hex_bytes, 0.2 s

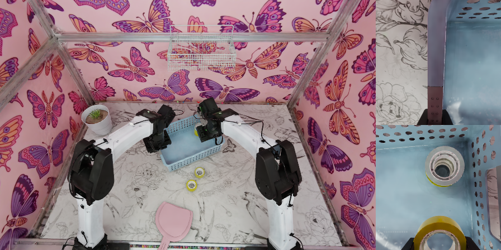R 73 722 509, -15 91 38, 93 0 37, 46. L -138 735 447, -9 98 18, 90 0 43, 12. Camera 815, -1 79 62, 100 1 0

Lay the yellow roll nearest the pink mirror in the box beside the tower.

7AB80D8F580380A7FCAB9800800800800800800FFF
